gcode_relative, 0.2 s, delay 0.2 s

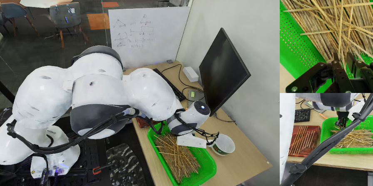R 623 -84 109, 3 6 -100, -91 41 0, 22. Camera 249 -327 875, 25 62 -74, 95 -31 6

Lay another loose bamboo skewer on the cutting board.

G91 G1 X0.0 Y0.3 Z-4.8 A0.0 B0.0 C0.0 S21.5
